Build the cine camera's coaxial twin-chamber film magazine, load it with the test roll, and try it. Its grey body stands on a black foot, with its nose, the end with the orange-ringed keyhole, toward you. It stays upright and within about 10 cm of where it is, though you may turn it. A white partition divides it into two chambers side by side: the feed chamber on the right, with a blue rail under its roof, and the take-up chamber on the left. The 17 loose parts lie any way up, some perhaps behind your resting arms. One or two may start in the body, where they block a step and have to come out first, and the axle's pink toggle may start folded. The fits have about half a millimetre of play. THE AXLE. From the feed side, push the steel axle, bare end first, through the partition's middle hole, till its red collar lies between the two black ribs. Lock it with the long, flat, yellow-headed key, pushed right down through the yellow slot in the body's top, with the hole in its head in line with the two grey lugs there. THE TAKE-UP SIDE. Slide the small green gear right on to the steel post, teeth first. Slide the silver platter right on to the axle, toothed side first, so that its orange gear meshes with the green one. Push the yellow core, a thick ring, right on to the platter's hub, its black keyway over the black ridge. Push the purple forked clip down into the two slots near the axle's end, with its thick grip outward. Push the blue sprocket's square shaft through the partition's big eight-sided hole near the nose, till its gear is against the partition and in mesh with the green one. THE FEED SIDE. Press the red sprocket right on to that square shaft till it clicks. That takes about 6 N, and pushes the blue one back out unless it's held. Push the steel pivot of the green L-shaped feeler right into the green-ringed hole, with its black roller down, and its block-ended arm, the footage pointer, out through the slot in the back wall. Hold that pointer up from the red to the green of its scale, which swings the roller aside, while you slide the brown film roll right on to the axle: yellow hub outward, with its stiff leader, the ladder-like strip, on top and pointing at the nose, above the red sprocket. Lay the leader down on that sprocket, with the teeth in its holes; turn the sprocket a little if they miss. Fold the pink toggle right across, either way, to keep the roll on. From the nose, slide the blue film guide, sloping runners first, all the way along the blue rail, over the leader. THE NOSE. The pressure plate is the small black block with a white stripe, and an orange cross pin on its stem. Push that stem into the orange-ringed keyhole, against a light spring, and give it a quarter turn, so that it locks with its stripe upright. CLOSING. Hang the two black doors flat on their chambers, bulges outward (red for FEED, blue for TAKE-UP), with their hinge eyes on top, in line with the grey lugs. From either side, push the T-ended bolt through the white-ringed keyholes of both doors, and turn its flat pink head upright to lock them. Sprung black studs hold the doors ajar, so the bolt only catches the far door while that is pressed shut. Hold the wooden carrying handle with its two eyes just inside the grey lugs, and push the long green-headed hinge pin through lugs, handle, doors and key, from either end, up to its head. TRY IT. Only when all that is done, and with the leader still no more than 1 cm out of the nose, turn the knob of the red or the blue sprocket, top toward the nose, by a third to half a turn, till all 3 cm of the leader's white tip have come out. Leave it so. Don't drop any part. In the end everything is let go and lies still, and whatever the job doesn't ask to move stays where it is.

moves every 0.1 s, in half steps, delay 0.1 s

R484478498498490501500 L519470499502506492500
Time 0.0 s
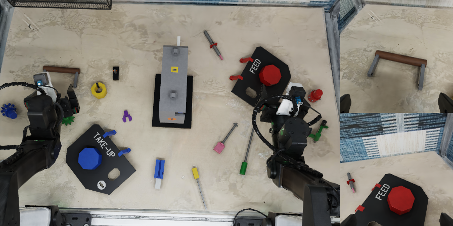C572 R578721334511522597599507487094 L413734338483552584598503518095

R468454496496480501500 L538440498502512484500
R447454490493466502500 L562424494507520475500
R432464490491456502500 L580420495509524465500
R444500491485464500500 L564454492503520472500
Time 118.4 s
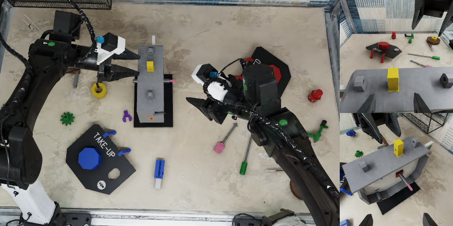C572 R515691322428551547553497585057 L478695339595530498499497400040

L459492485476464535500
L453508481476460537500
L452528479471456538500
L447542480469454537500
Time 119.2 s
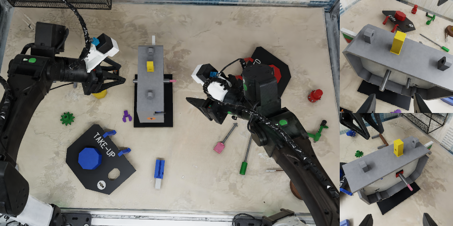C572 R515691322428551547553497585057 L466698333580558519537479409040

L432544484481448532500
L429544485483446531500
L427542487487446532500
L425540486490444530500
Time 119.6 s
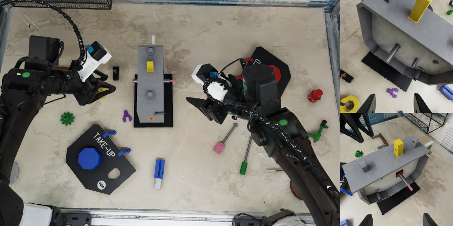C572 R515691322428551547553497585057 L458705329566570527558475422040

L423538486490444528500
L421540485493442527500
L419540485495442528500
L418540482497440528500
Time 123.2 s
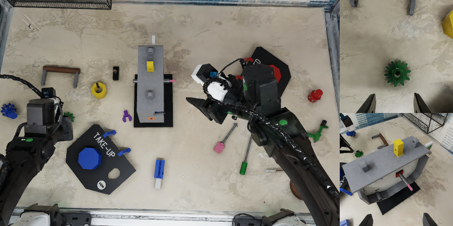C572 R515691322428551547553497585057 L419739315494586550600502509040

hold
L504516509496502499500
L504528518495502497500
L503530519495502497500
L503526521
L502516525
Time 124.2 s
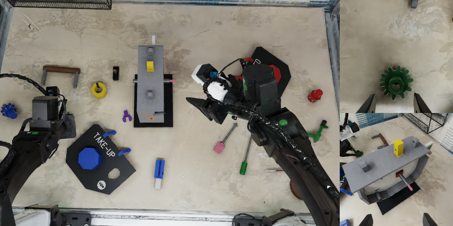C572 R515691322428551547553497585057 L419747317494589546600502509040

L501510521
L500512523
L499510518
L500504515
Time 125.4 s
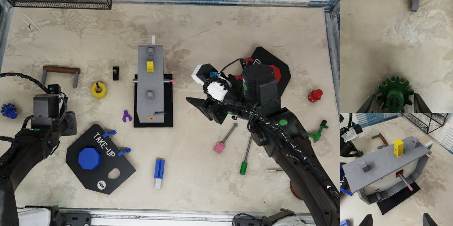C572 R515691322428551547553497585057 L419749320496588547600501508040

hold
hold
hold
L501500498498500499460
L501500498498500499460
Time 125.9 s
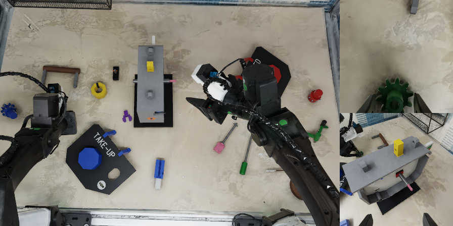C572 R515691322428551547553497585057 L419749321496588547600501508018

L501500498498500499482
L499502496498500499484
L499504496498500499484
L499504496498500499484
L499480496
L499458496
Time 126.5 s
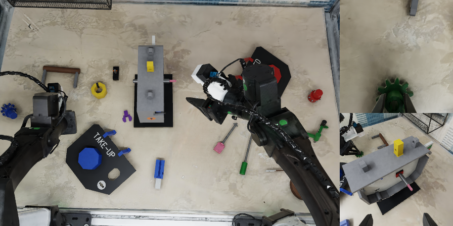C572 R515691322428551547553497585057 L419749321496588547600500508017

L500434500
L499420502
L499444496
L499476487
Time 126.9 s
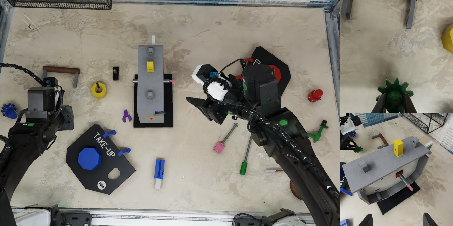C572 R515691322428551547553497585057 L419738323496587549600500508017

L498498483
L499500487
L500496494
L501494498
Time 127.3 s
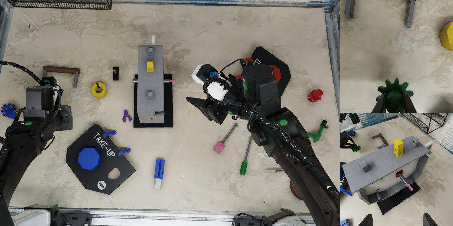C572 R515691322428551547553497585057 L419738321496589546600500508017

L500494500
L500494500
hold
hold
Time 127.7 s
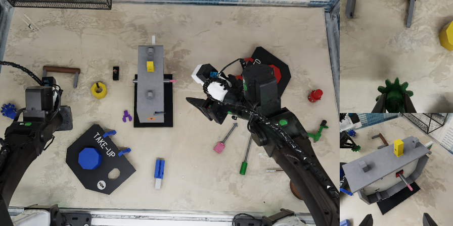C572 R515691322428551547553497585057 L419737321496588547600500508017

hold
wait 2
L515504512506494487490
L532506527513488475490
L544506539518484463490
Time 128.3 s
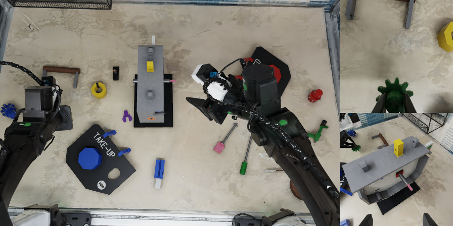C572 R515691322428551547553497585057 L420737322498587549600497509017

L551508543520482456490
L554506546519482451490
L558502547520482447490
L560496545518484447490
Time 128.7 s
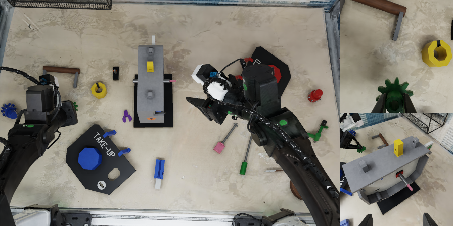C572 R515691322428551547553497585057 L426738327511582557595476517017

L561494543519484445490
L562488539517488444490
L561486537516488442490
L554484531513492450490
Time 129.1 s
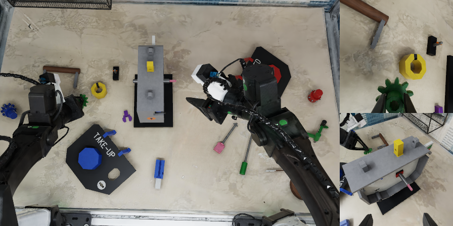C572 R515691322428551547553497585057 L433737332525573564585452522017

L549486526509494457490
L544488520508498463490
L541490515507498465490
L539492510505500466490
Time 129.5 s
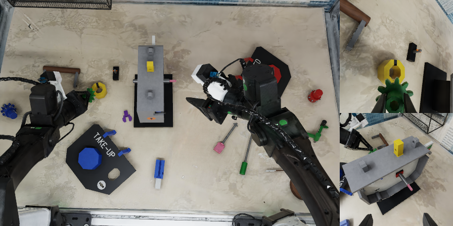C572 R515691322428551547553497585057 L437735335535564568574436523017

L539492508504500468490
L539488510504502468490
L537490508504502468490
L544486506505502460490
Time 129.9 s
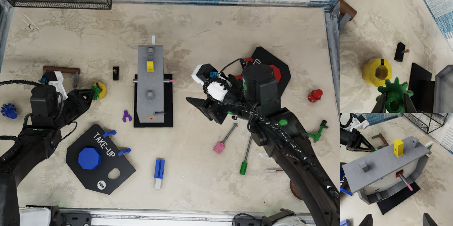C572 R515691322428551547553497585057 L441733336543558569564426522017

L553482504502504453490
L560476500502506447490
L563468498503510443490
L562464492501512442490
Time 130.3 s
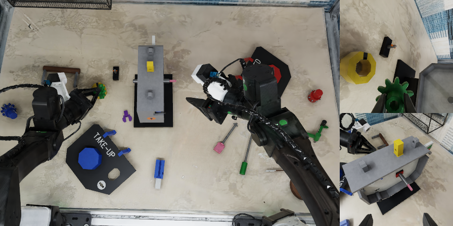C572 R515691322428551547553497585057 L447731336555547569546414522017

L563462488499514442490
L563458480497518441490
L565458474497520443490
L565458466494524445490
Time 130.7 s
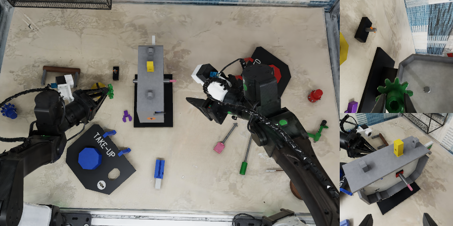C572 R515691322428551547553497585057 L454727334568533565523405523017

L564458463493526448490
L550464470494522461490
L546470475497516472490
L544478481499512481490
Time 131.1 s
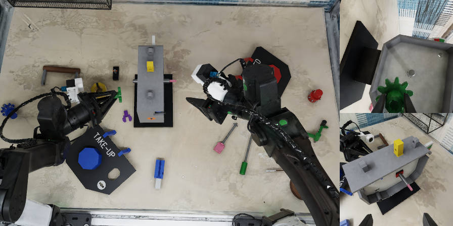C572 R515691322428551547553497585057 L461722330579520558506403525017

L544488481498510485490
L537494487497508487490
L528498489496506491490
L523500492498504491490
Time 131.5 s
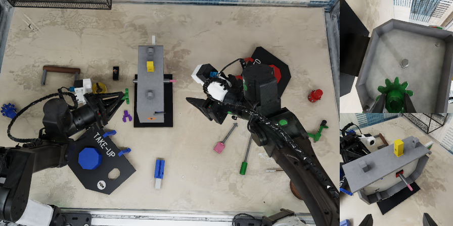C572 R515691322428551547553497585057 L467721328583516554502404526017

L523500492500504494490
L522500494500502494490
L520500493500502494490
L516502496
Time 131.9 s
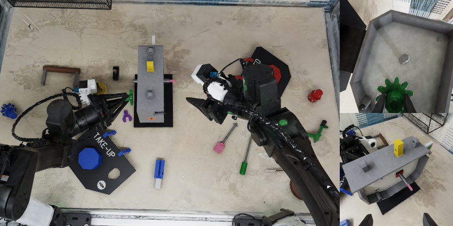C572 R515691322428551547553497585057 L470720327584514552500404526017

L509506498
L506506500
L504506499
L505506497
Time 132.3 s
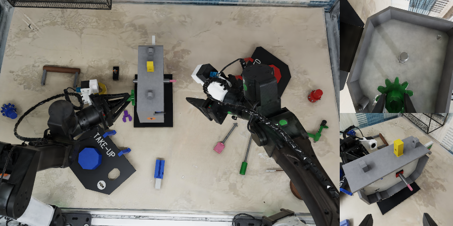C572 R515691322428551547553497585057 L470720327584513552499404527017

L505506497
L505506497
hold
hold
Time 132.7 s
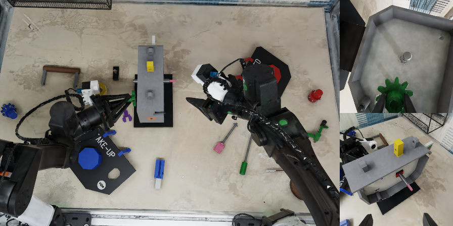C572 R515691322428551547553497585057 L471720327584513552498404527017

hold
hold
hold
hold
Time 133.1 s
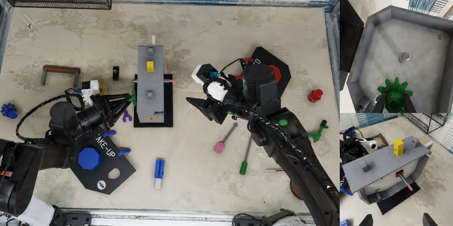C572 R515691322428551547553497585057 L471720327584513552498404526017

L506500500498504499490
L511498499500508500490
L516498500501510498490
L520494501502514499490
L518490503502512499490
L514484504505510497490
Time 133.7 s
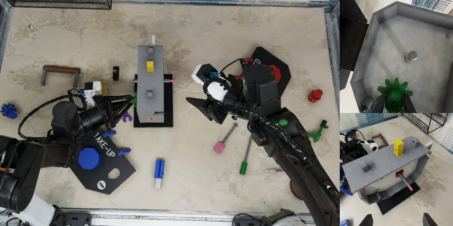C572 R515691322428551547553497585057 L472721326586513549499404528017

L508488502504506499490
L508490502502506499490
L506488502502506499490
L506488502502506499490
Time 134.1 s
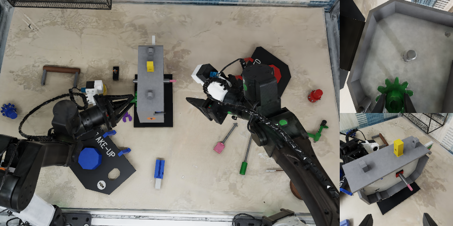C572 R515691322428551547553497585057 L473721326587512548499404527017

L506492502
L502496501
hold
hold
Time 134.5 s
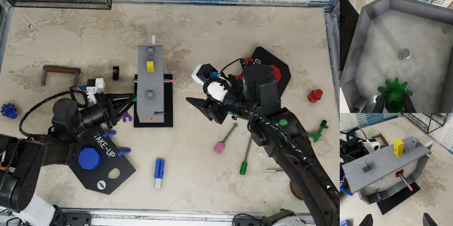C572 R515691322428551547553497585057 L474720327588511547499403526017

hold
hold
hold
hold
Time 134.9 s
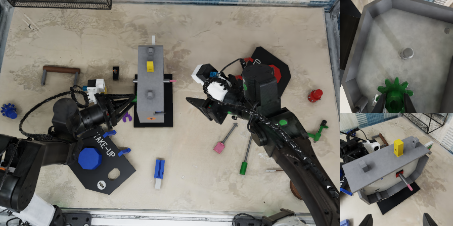C572 R515691322428551547553497585057 L474720327588512546499404527017

hold
L499496502
L501496504502498501490
L501496504
L499498502
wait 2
L503498503
L510498503
L514498502
